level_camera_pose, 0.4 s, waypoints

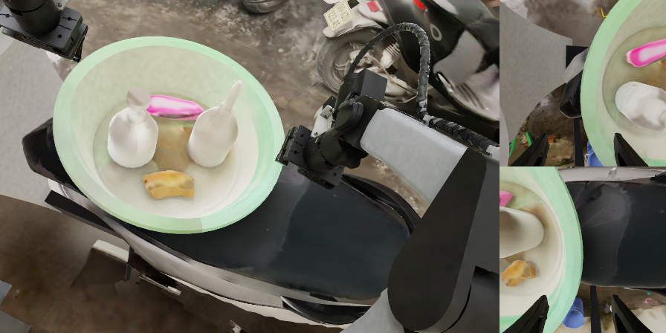R 300 558 312, 2 97 24, 95 6 -32, 64. L -127 567 457, 17 96 22, 96 -11 -27, 63. Camera 1570, 32 84 44, 94 -35 0
R575639328502597524595506468064 L468642364517596522596489473063

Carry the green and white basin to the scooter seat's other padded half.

R575634324501597524595507469064 L465637360518596520595488471064
